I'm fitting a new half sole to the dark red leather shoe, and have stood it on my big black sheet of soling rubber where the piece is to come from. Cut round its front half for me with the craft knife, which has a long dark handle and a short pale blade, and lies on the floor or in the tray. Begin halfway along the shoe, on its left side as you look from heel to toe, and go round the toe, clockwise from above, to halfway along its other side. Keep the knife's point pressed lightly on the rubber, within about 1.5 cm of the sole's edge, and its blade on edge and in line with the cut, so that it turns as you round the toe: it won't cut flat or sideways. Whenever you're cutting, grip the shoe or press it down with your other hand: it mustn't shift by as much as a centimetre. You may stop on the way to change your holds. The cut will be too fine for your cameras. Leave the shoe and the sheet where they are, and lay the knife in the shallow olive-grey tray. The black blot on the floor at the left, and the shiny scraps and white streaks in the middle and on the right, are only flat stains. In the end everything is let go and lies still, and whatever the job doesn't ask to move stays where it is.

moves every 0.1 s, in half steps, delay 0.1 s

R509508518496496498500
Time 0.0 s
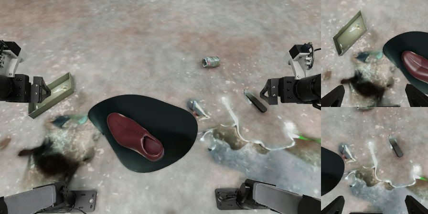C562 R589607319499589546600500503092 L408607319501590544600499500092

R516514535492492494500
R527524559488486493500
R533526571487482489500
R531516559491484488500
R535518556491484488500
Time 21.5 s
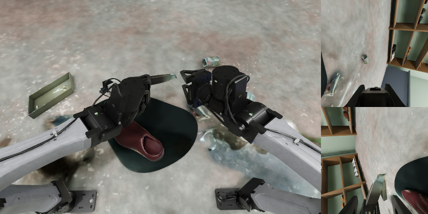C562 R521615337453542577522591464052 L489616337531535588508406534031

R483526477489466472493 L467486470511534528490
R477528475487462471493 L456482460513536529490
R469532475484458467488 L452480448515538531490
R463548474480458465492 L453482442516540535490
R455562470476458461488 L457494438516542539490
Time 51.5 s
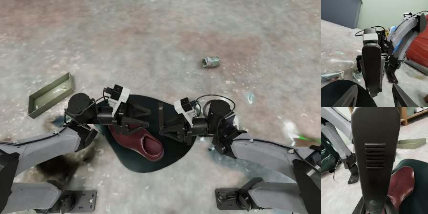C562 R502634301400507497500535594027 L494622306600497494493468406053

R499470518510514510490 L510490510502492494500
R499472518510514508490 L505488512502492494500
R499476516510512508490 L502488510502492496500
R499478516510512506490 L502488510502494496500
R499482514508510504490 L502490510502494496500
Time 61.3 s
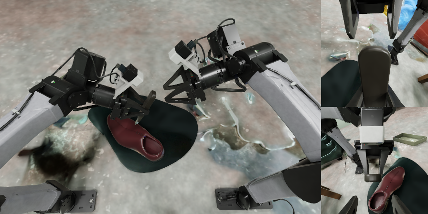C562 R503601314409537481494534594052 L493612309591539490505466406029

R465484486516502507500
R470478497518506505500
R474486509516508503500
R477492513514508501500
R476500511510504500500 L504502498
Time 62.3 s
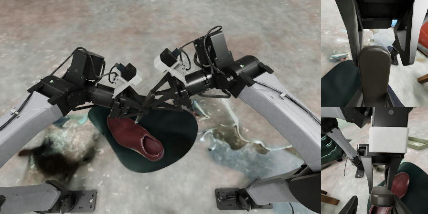C562 R495602310409535481492532594052 L492612309592539491505466406029

R485514517500504496500
R487510519504504496500
R489508519504504498500
R489508519506504498500
R491508518506504498500
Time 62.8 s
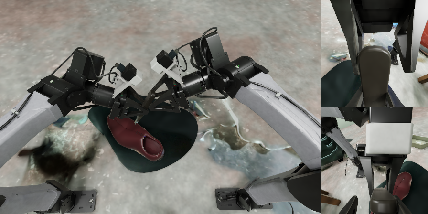C562 R494603309409536479492534594052 L492612309592539491505466406029

R491508518506504498500
R493508518504504498500
R493508518504504498500
R495508518504504496500
R497506514504504498500
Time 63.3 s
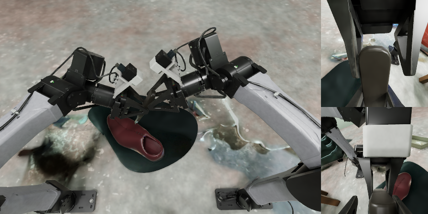C562 R493604310409536480493534594052 L492612310591539492505467406029

R498498510504504498500
R500492506
R500492504
R500492502
R500496500
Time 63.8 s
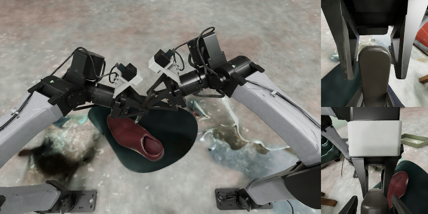C562 R493604312409538482495532595052 L492612310592539492506467406029

hold
hold
hold
R500498498500500500460
R500498498500500500460
R500498498500500500466
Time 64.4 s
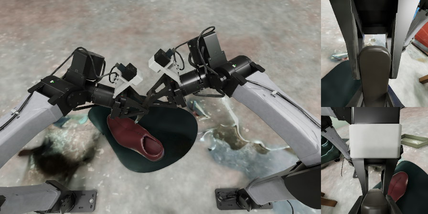C562 R493604312409538482495532595032 L492612310592539492506467406029

R500498498500500500469
R500498498500500500469
R500498498500500500469
L500500500500500498525
L500500500500500498525
L500500500500500498522
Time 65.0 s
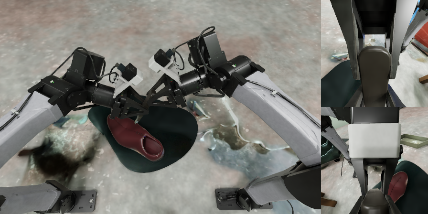C562 R493604312409538482495532595032 L493612310592539492505468405052

L498504498
L498508496
L498508498
L498504500
L488492497498504498500
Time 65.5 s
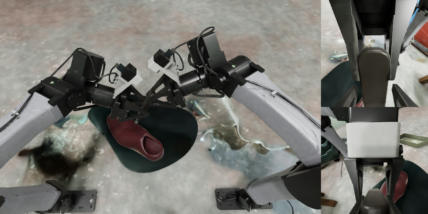C562 R493604312409538482495532595032 L492612310592538492505467406053

L478482493496506494500
R508486498500496504490 L460490502492504498500
R514476493498494506490 L447498518490500502500
R522486503494494504490 L431508519480490511500
R531504511488494499490 L420524512469484517500
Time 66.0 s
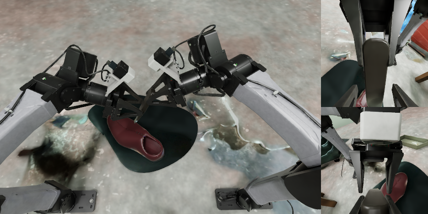C562 R493601312409537482494531595032 L486610311593537491505464407053

R529534519486496493490 L422526498463480520500
R521558521485498489490 L429516485463478518500
R517560511485496489490 L441516483461476518496
R516548507486494493490 L445518483459474518500
R516542509486494495490 L449524482455470520492
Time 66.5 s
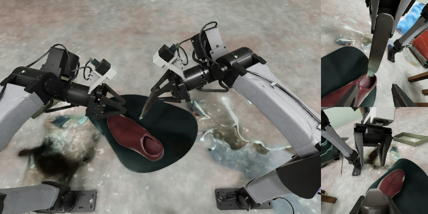C562 R496606316410540481495534594032 L474612311591542496521448417050

R513536511486496495490 L453534484449466520494
R504532510486496497490 L459542482445464521492
R500530510486496497490 L465546484445462521494
R493532512486496497490 L471546487445458521492
R489534517484496497490 L474546491447456520494
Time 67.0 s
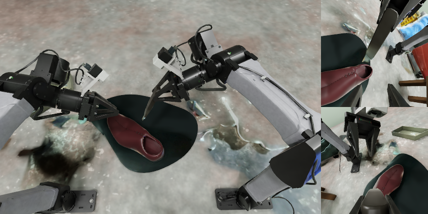C562 R496611320412542479496537593032 L468617308587549501539431440037

R483536517484498497490 L480544497451454518492
R477536515484498495490 L484542503455454516494
R471536515484500495490 L490542506459454516492
R461536518484500495490 L496542508459454514494
R455538520486500495490 L502542508461454514492
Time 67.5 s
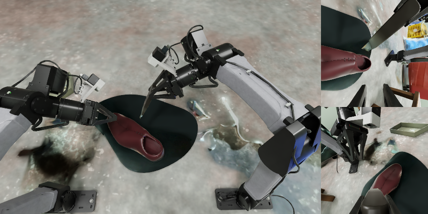C562 R492616324413543477497543590032 L466624305583556507555421473024

R449540526488502495490 L502542508461452512494
R445540531490504494490 L502540510463450512492
R443540531490506494490 L503540512464448512494
R439540531490506494490 L505540514464448510493
R435540531490506494490 L507540516464446508500
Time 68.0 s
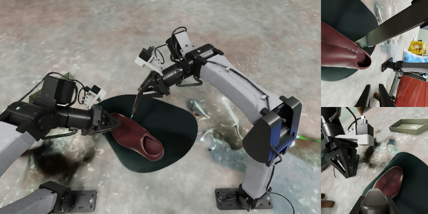C562 R483621328414543475498548588032 L468630302578561511561421504012

R433544531490506494490 L507540520466446508500
R431546529490506494490 L507540522468444507500
R429550525490506494490 L509538524470444505492
R427550525490506494490 L509538526470442505492
R425554523490506492490 L511538528472442503500
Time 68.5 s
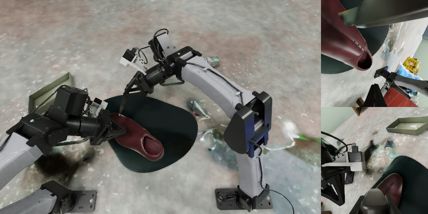C562 R469628332414544474501553585032 L472638300573567516557429541000

R425556521490508492490 L511536532472440501500
R427562517490508492490 L513536531474440501500
R429568513490508492490 L514534533476440501500
R449554512492506494490 L508526534484452501500
R455552512494506494490 L504530534486454503500
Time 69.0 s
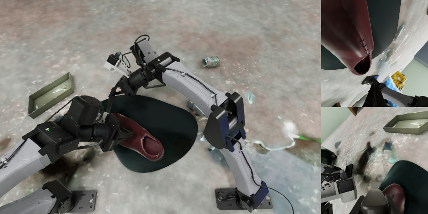C562 R456635334415545473505557582032 L477644299569569522543437565000

R461548512494506494490 L504532534488458503500
R459548512496506496490 L505534530488462505500
R462550506496504494490 L503530528490466504500
R468552503496504494490 L501526530494470504500
R476548505498504496490 L499526526496474504500
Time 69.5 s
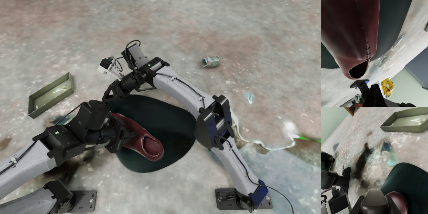C562 R449640334415546473507560580032 L479647300566570526529444578000

R482544505498504496490 L497528524498478506500
R484544507 L497526524498482506500
R484550507 L497524524500482508500
R482556505496502496490 L497524522500484508500
R482558503496502494490 L497526520500484508500
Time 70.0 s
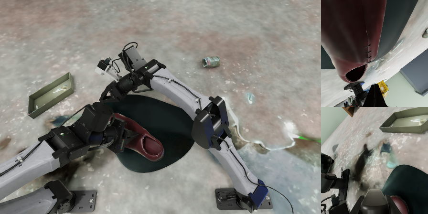C562 R447642334415546474508560579032 L481649301565570529522447582000

R486550503496502494490 L495524520500486508500
R488536505 L493520520502488508500
R490524506 L491516520504490508500
R492522506 L491516518504490510500
R494526504 L491516518504492510500
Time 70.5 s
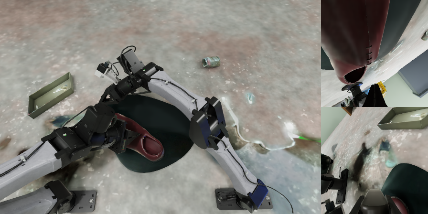C562 R445645334416546473509562578032 L481650301565570529519448583000

R494528504 L491516518504492510500
R494526504 L493514516504492508500
R496520502 L495508512504494506500
R498506502 L496504506
R498496502
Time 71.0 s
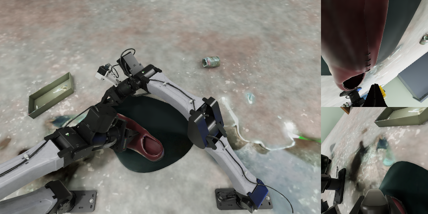C562 R445650334416548473511562578032 L480652303561572534518446583000

R500494500
R500494500
hold
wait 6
R502500502502502500490 L504514502
R504502508504504498490 L506530504
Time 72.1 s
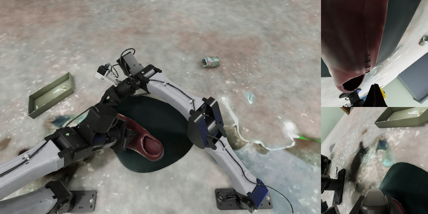C562 R444649335416548474511562578032 L480652304560572534518446583000

R506508510504506498490 L508540504
R509508512502506498490 L510534506
R511506512502506498490 L512522507
R509492512 L510516510504500494500
R509488512 L506508508504500496500
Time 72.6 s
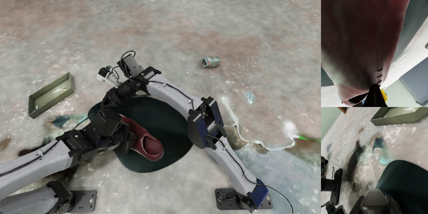C562 R445653335417549475513561578032 L481661303559574532519449584000

R509486512 L502506506
R511484512502504500490 L496512500
R508484510 L494518496
R508484510 L492520494
R510486510 L490520492
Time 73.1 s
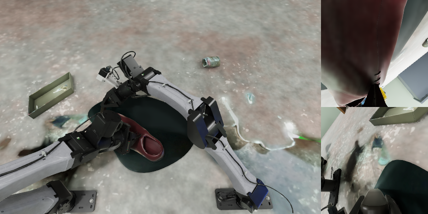C562 R445654336417550476514561578032 L482661304562571535517445582000

R511486512502506500490 L490520492494500504500
R508488508 L490520490494500504500
R510488510 L488520491494500506500
R508482510 L488520491494500506500
R508482510 L488520491492500506500
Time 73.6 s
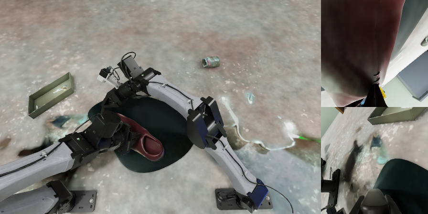C562 R445655336417551476516561577032 L482661304562570535517444581000

R508482510 L488520491492500506500
R510482510 L488518491494500506500
R510482510 L489518488494500506500
R510482510 L489518488492500506500
R510482510 L490518490494500506500
R510482510 L490516492494500504500
R508482510 L492516490494500504500
